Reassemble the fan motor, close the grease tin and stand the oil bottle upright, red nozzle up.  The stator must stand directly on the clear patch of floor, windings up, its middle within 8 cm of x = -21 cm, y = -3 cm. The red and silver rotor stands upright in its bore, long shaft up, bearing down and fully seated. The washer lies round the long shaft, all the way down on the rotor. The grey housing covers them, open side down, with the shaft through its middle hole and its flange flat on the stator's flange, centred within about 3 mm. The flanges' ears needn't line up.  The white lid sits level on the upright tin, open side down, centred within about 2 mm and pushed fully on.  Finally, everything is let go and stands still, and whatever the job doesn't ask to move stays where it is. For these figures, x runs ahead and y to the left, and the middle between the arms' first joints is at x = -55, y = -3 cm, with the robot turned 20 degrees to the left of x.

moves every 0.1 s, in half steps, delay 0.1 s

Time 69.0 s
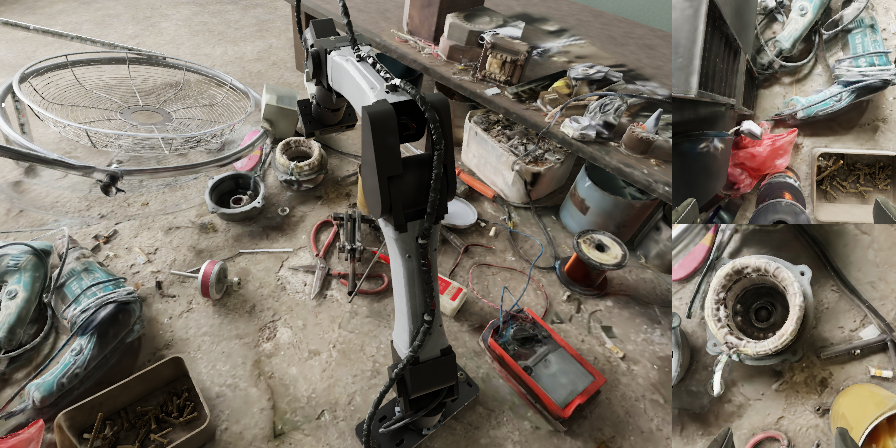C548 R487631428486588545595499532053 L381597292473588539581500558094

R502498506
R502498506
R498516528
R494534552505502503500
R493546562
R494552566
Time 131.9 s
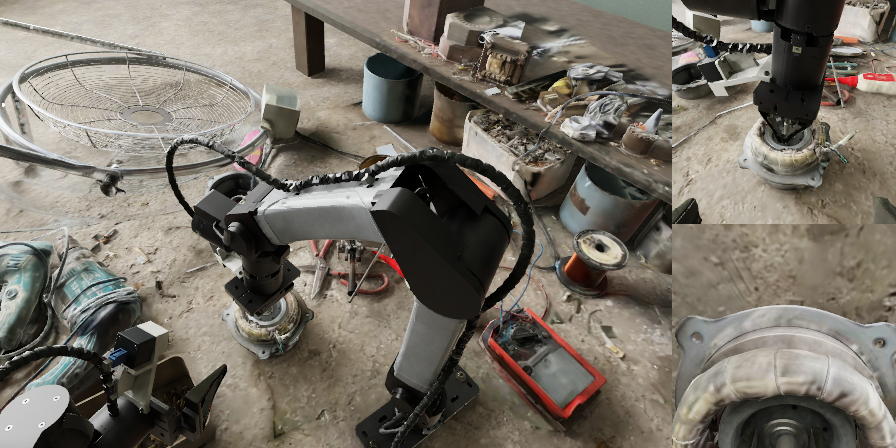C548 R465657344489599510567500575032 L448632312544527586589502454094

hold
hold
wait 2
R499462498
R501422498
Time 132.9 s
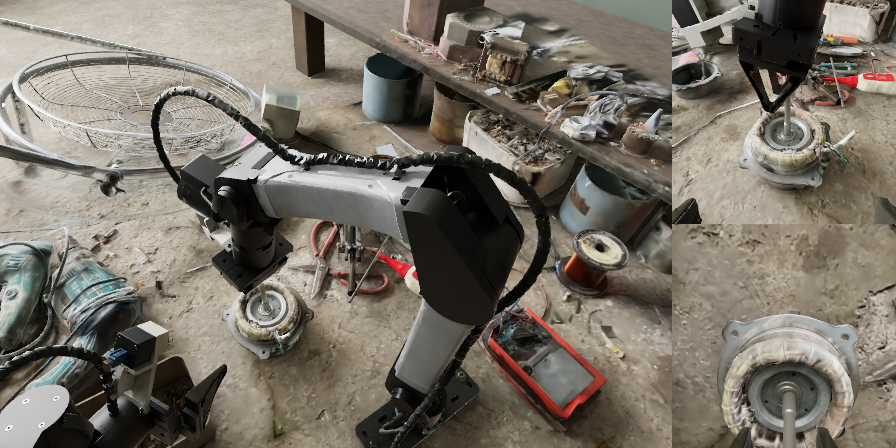C548 R461638346484598513567501575034 L448632312544527586589502454094

R516458558502516493504
R512494578503520495500
R505518584505518495500
R497520590508518498500
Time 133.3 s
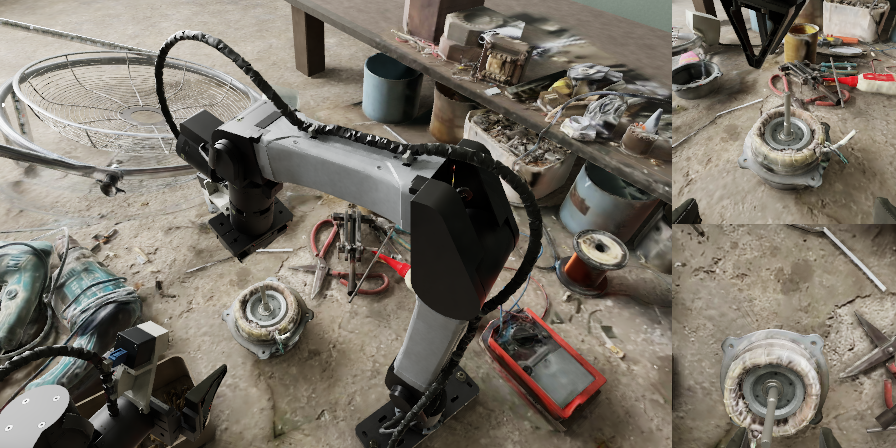C548 R462632354485598515573501569037 L448632312544527586589502454094

R483510601514516504500
R478504604517516508500
R479504608517518510506
R479506610517518510506
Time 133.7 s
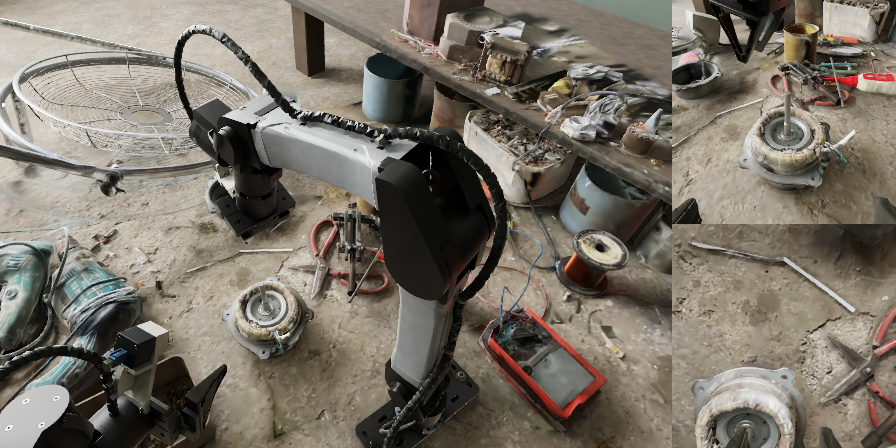C548 R462635366486597520580499561039 L448632312544527586589502454094

R479506610517518508500
R480506612519520507500
R479506610519520509500
R482506605517520508500
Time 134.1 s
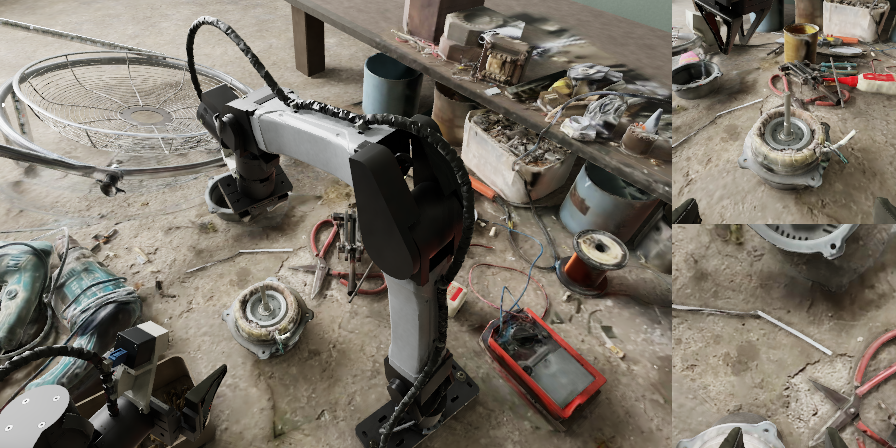C548 R459636380484595527585499553043 L448632312544527586589502454094

R486504583514516506500
R488502574512514507505
R491502565512512505505
R491502565512512505500
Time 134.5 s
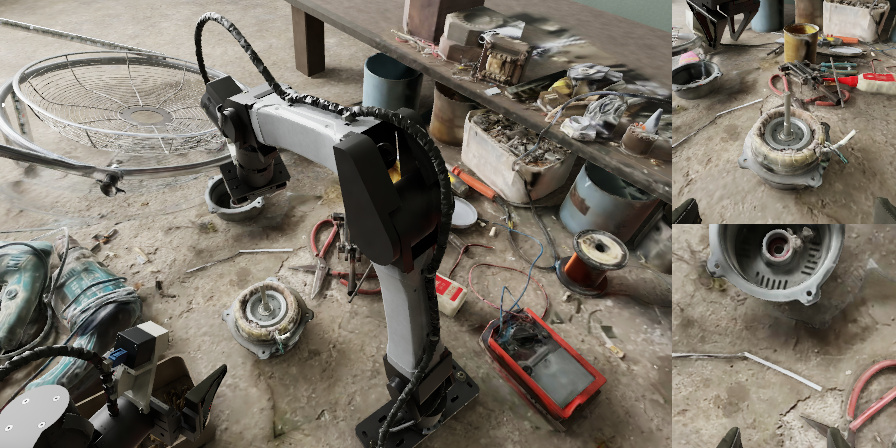C548 R458637390483593533588499547046 L448632312544527586589502454094

R493504562509512504500
R494504554509512504500
R495504549507510502500
R496504545507510502500
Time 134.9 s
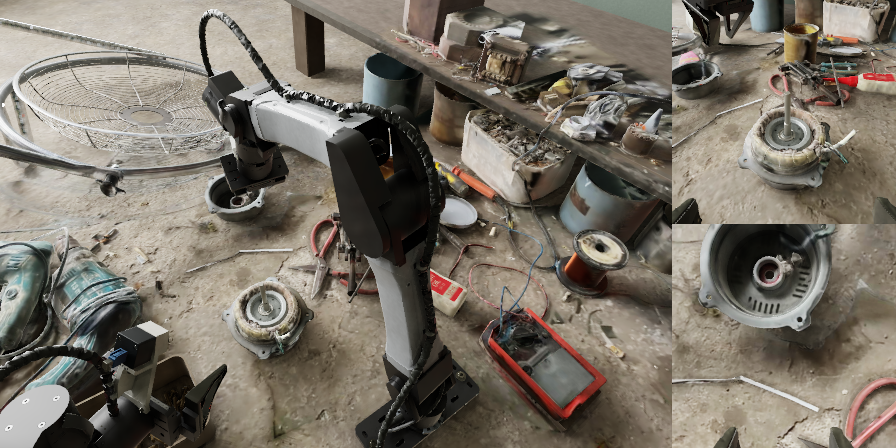C548 R456638395483592536590499543047 L448632312544527586589502454094

R497504547507508502500
R498504544507508502500
R498504542506508500500
R498504538506508500500
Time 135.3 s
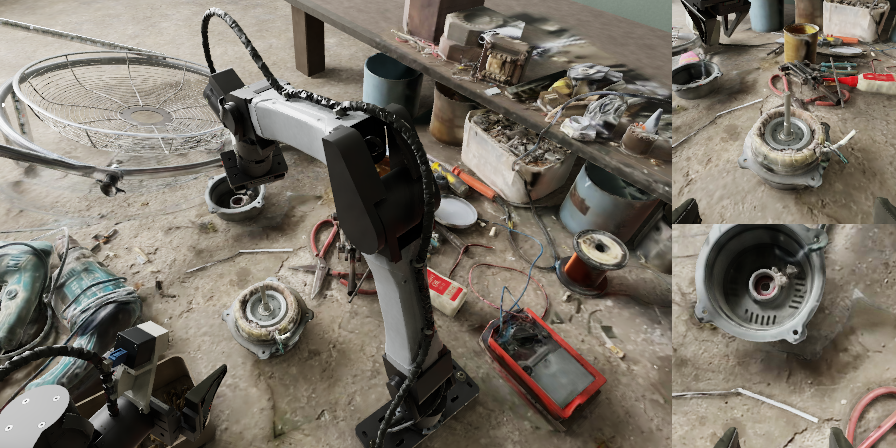C548 R456638398483591538591500541047 L448632312544527586589502454094

R499504532506506500500
R501504527504506501500
R501504525504504501500
R503506524
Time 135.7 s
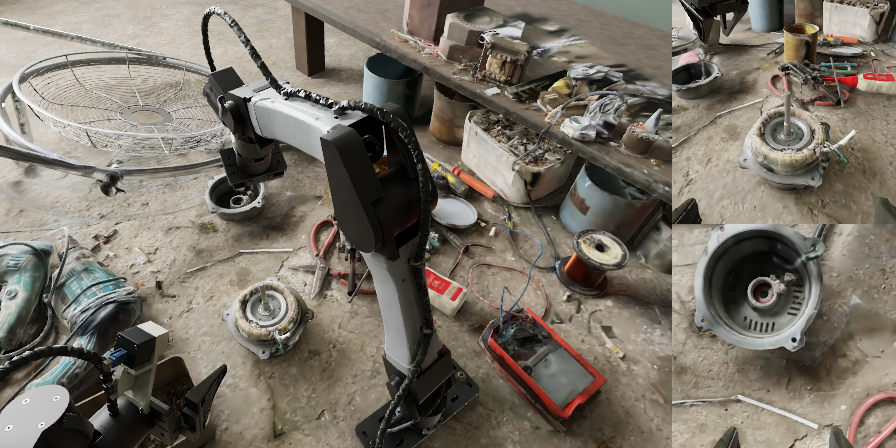C548 R455638400483590539591500540047 L448632312544527586589502454094

R503506524
R502506522
R502506522
R502506520
R502506520
R502506520
R502506520
R502506520
R502506520
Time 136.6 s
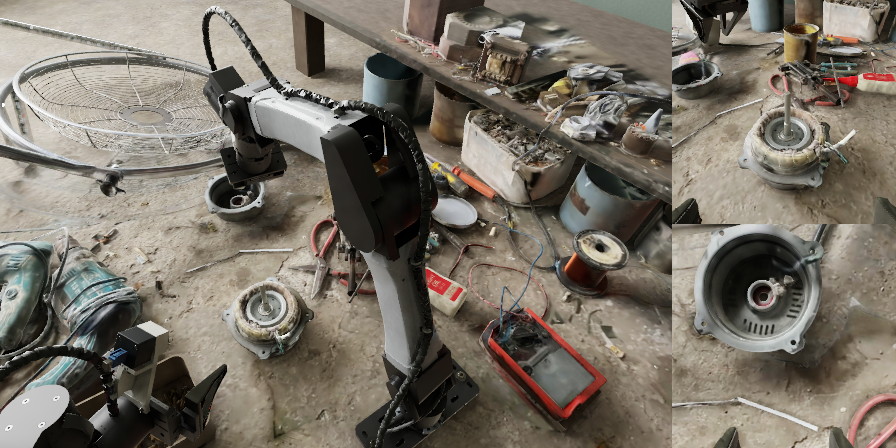C548 R456638400483590540592500540047 L448632312544527586589502454094

R501506518
R501506518
R501506518
R501504516
R502504516
R502502514
R501500512
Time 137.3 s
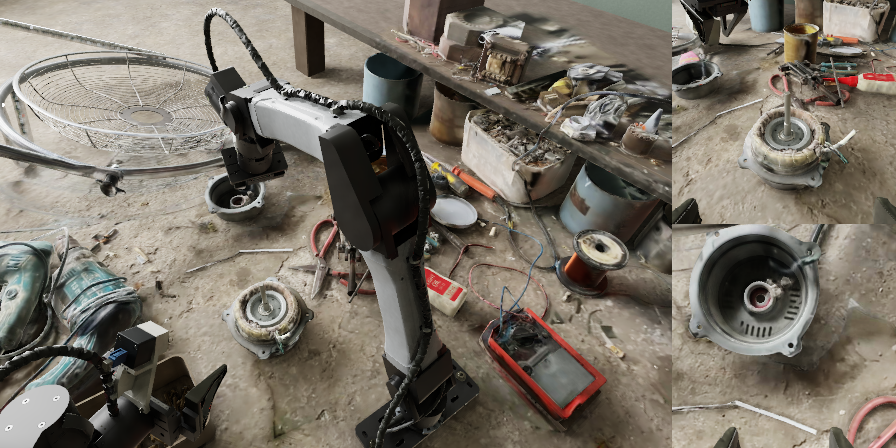C548 R456639401483590540592500539047 L448632312544527586589502454094

R499500513
R499500511
R501500510
R501500510
R499520532499506498500
R496542553497512497500
R496558568495516495500
R499568569492518494500 L503488512495500489500
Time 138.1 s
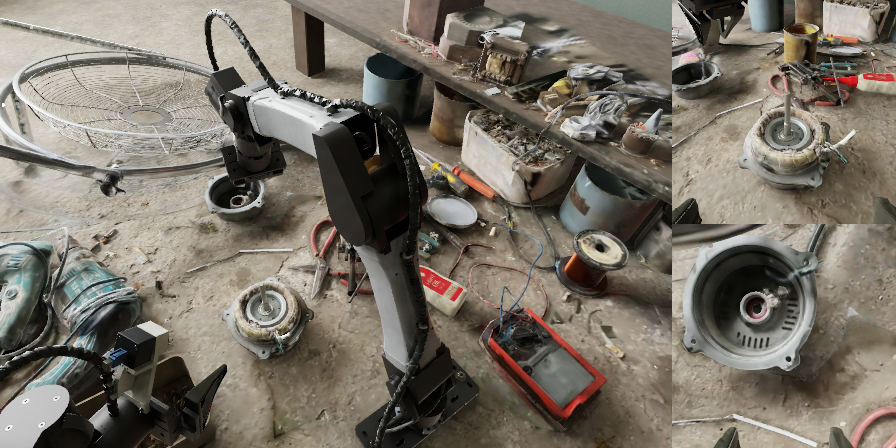C548 R455642406485591540593500537047 L448632312544527586589502454094

R498562567492518494500 L507474523490500480500
R499554563493518496500 L507460533488498472500
R501562556493516496500 L510440543490498465500
R505572548490514495500 L515434546488498460500
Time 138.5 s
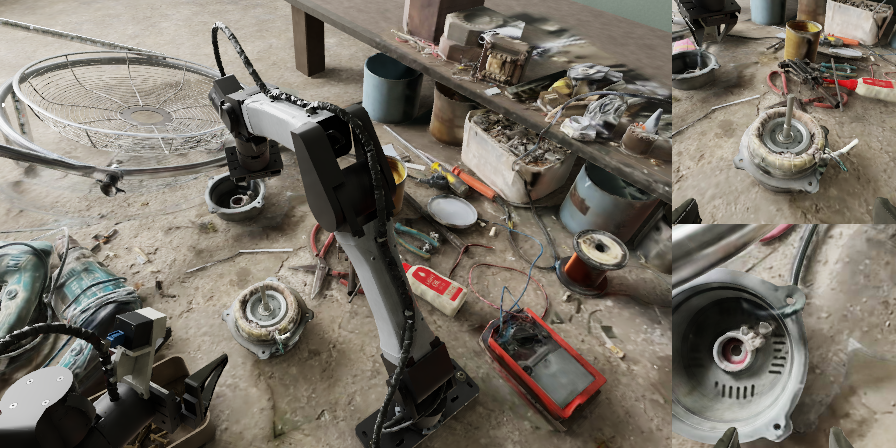C548 R453652417489592538596499529047 L448631316544530584589491456094

R508558529490510495500 L516444533493500467500
R507556519492508494500 L516442535491500463500
R508552512495504495500 L515440539488500458500
R502556516 L519432551484500452500
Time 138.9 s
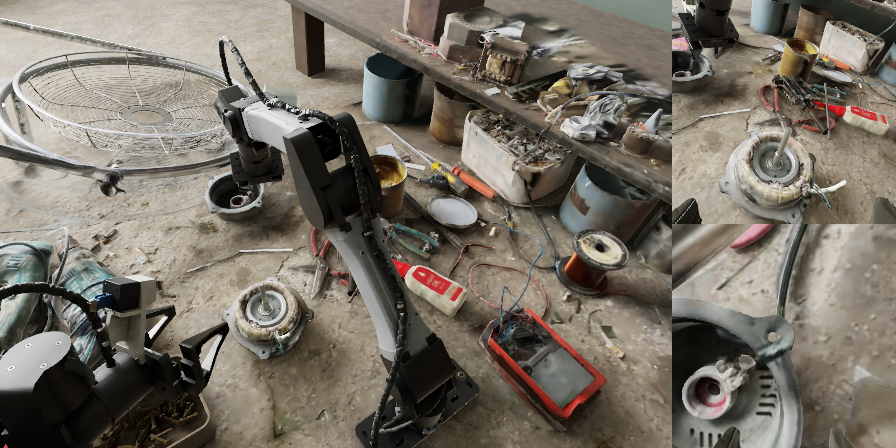C548 R453661423492593535597499525047 L449625322547528584587473459094

R502564520 L520426555484500451500
R503548518 L521428552483500449500
R504530513 L519436553483500447500
R503514510502502499460 L520446555481500447500
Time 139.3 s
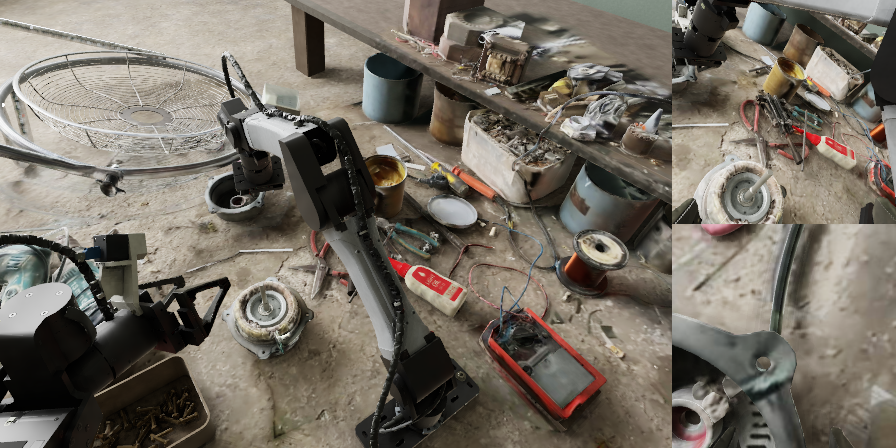C548 R453668424493594534597498524047 L451616331552524582579450465094

R502510506502502499460 L519452559481500447500
R506482498499500498472 L518460557484502452500
R508452491499500498489 L517466553487500456500
R509428487499500496489 L515472546491500461500
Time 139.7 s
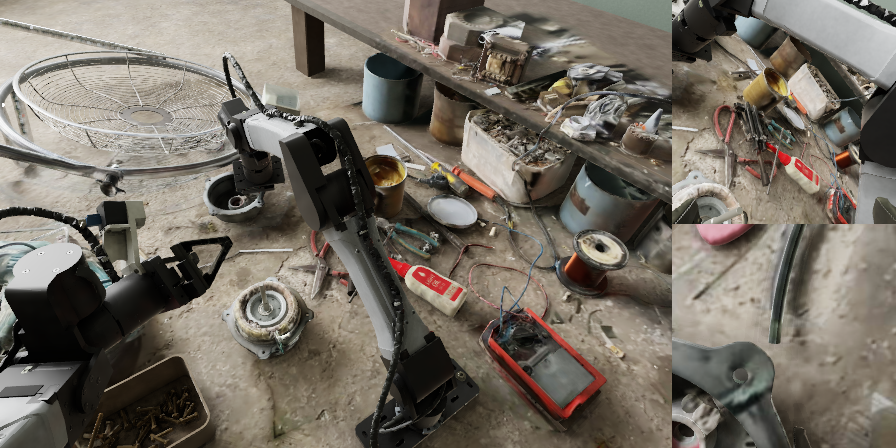C548 R453668425493594534597498523011 L453612340556521581565429473094

R511400487500498500490 L516476548491500463500
R513378488 L515478552491500463500
R516372485504494505490 L515480552492500465500
R534368480502490508490 L515490554492502465500
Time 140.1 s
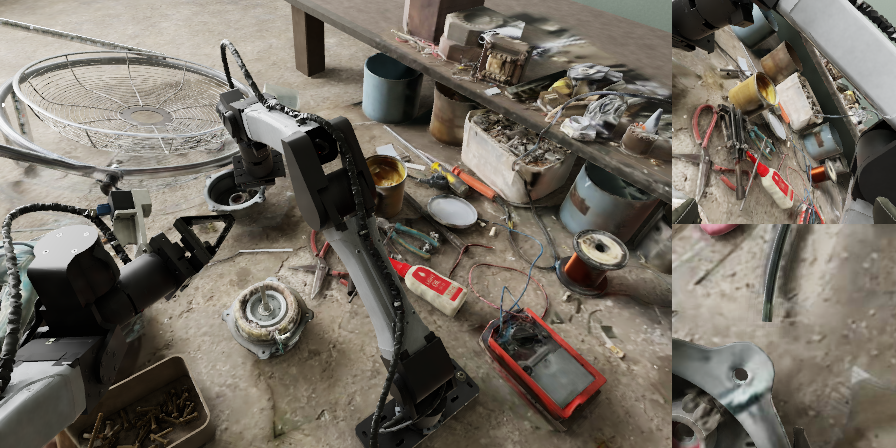C548 R455662423496595531597496523011 L454612348557517580551416481094

R550370479501484512490 L514494556494502464500
R557376482500482515490 L514498556494500464500
R568394476496476516490 L515500558494500464500
R570418470492470517490 L515498558494500464500
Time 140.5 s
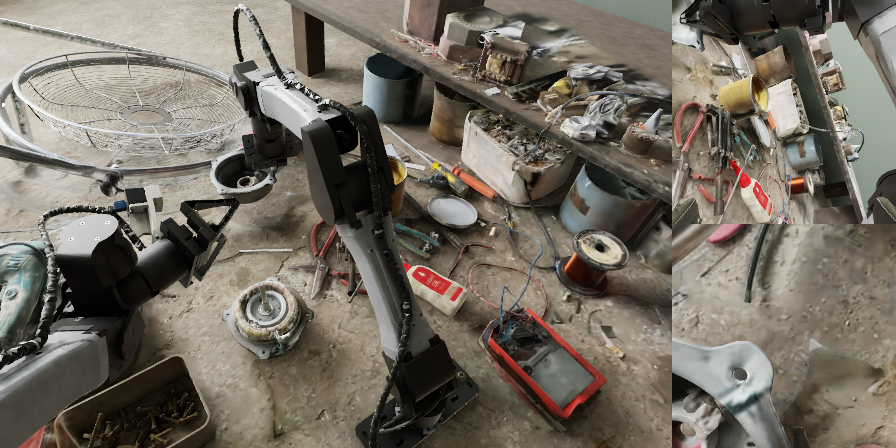C548 R463648422492595531596499527011 L456616356559514579537408489094

R568438462490468515490 L513496561496500466500
R568440460488466516490 L513500561495498466495
R562436462490464517490 L513504559495498466495
R554432462493464519490 L512502555495498466500
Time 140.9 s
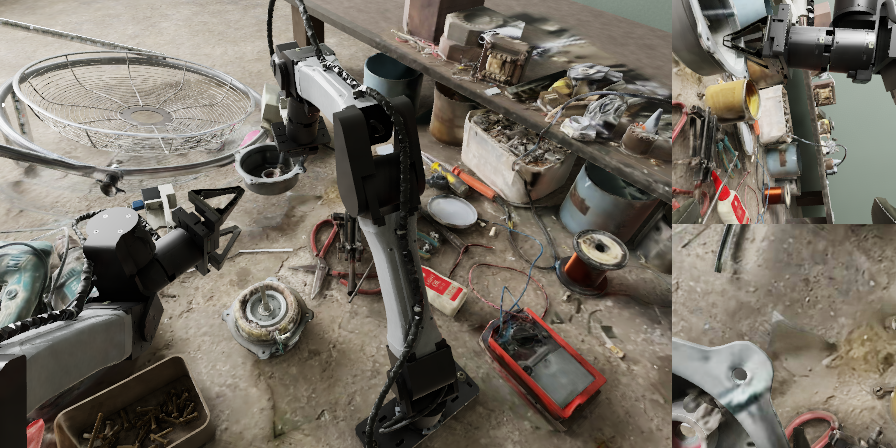C548 R476642419485596524593506536011 L457620365561509579521402495091

R533440463495470518490 L508496541497498474500
R524444462496472516490 L511492538498498480500
R517450464496474516490 L515488539502498485500
R517448466496476516490 L516492541503498489500
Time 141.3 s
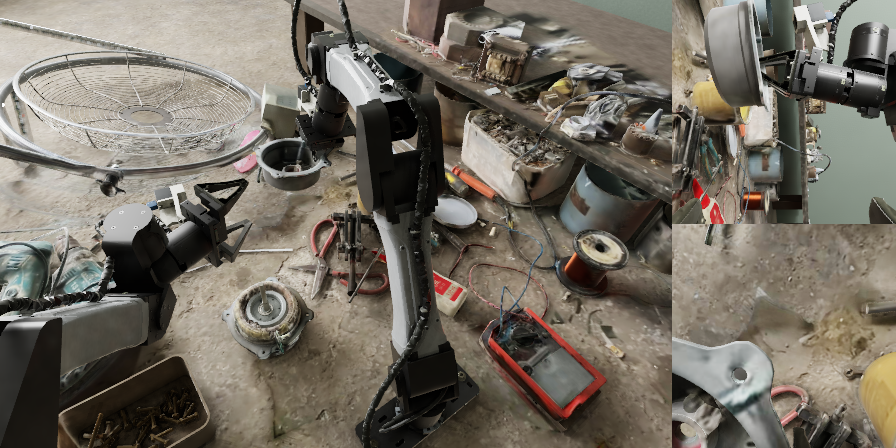C548 R486638418479596518589511544011 L459622371561505579509400499090

R513446467498478515490 L515500537499496490500
R513442473501482516490 L509504533500496492500
R508442477502484516490 L508500529500496494500
R502442479504486515490 L508500527500496494500
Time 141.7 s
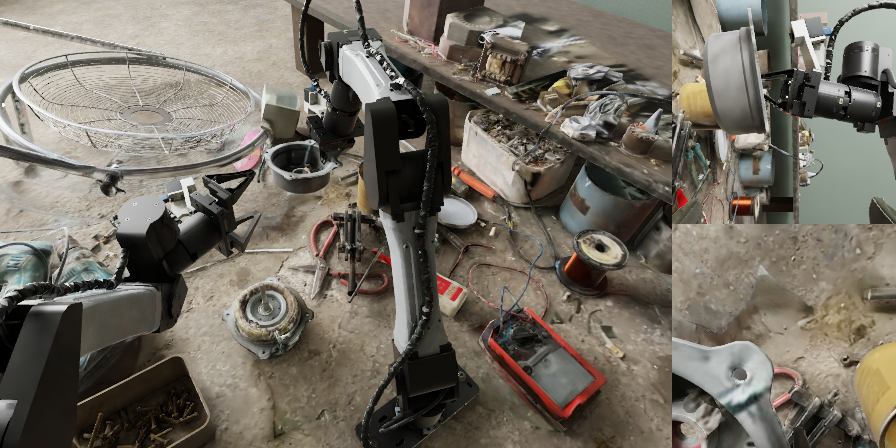C548 R490637415476596512586515550011 L462622376562503579504400500090

R502442479504486513490 L507500525500496494500
R502442479504486513490 L507502525500496494500
R502444479502488514490 L507504523
R496450480502490514490 L503504518
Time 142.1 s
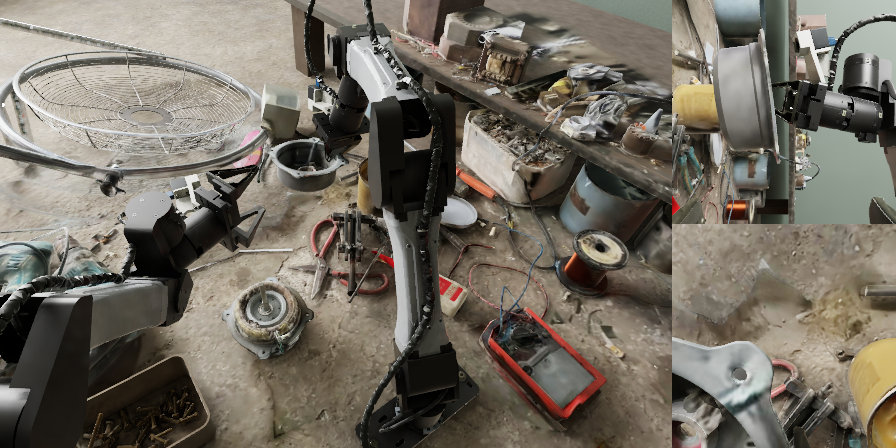C548 R492635415474596511583516553011 L463622379562502579502400501090

R492456479501492512490 L501500512
R488460480501492512490 L501498510
R487462483501494512490 L501498510
R487462483503494512490 L501498510
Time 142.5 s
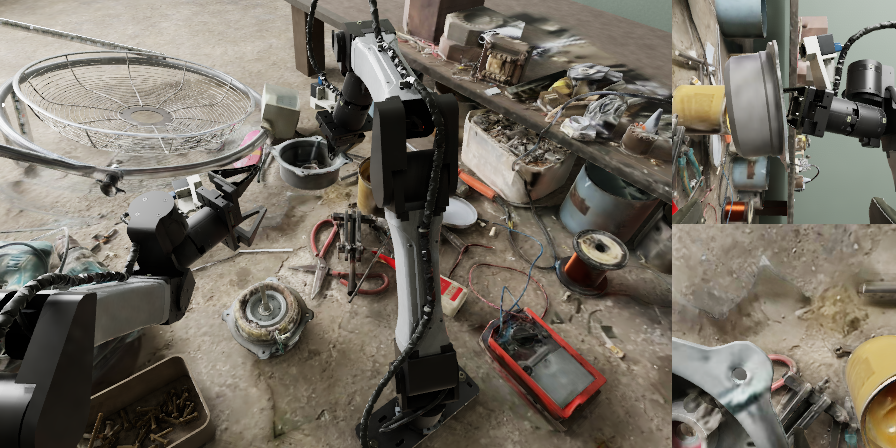C548 R493634414473596510582517554011 L463622379561502579501400501090

R487462485503494512490 L501498510
R487462485503494512490 L501498510
R487462485503494512490 L502500508
R487462485503496512490 L501502504
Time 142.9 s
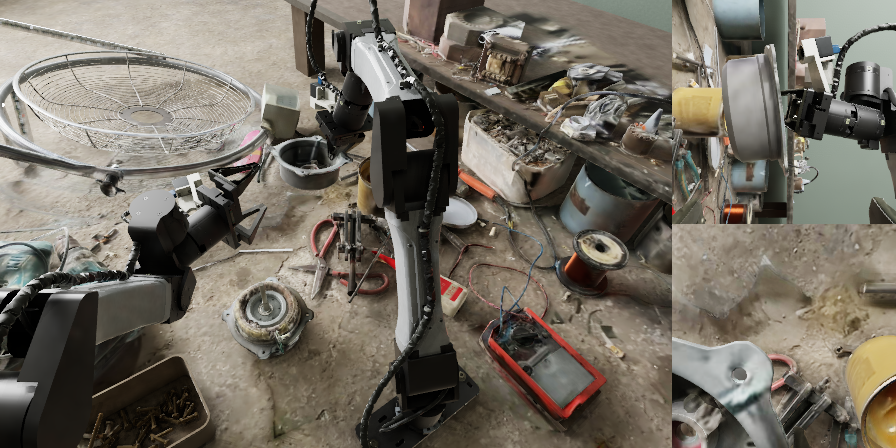C548 R493634414473596510582517554011 L463622380561501579501400501090

R487462485503496512490
R490464486503496512490
R490466488503496510490
R492468488502496508490
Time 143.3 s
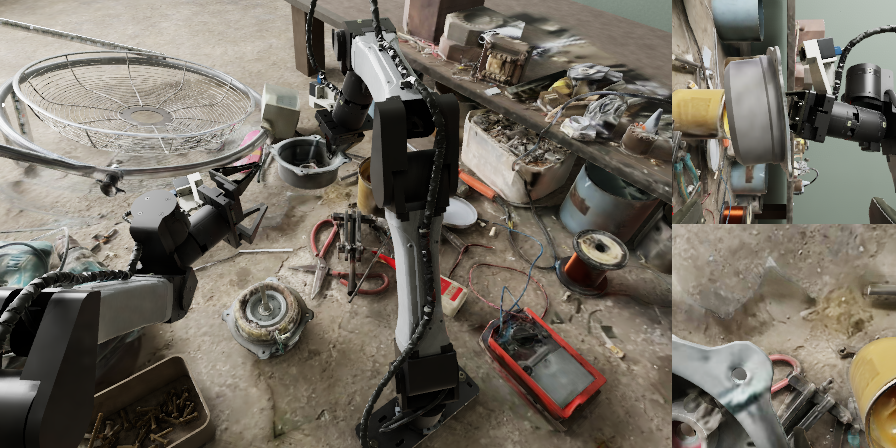C548 R492633414472595510582519555011 L463622381560501580501400500090

R492470488502498508490
R493470490502498508490
R493472490502498508490
R493472490502498508490
R493472490502498508490
R493472490504498507490
R493472490504498507490
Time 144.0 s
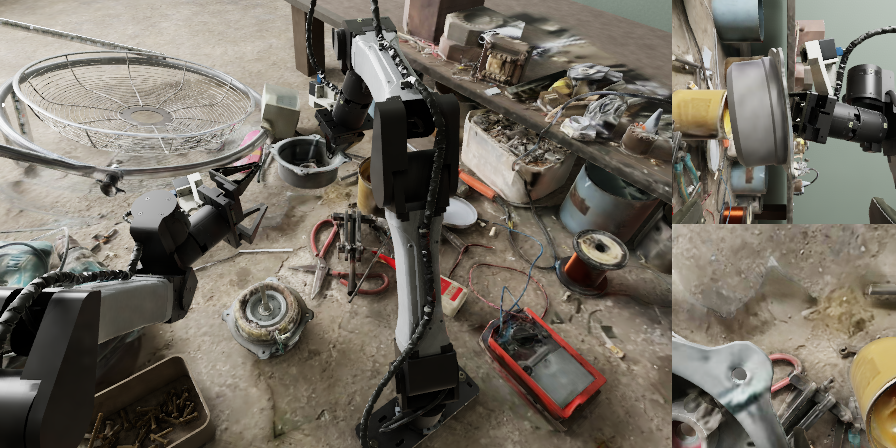C548 R492633414471595510581519555011 L463622381560500580501400500090

R493474491504498507490
R495480491502498506490
R496486493
R496488493
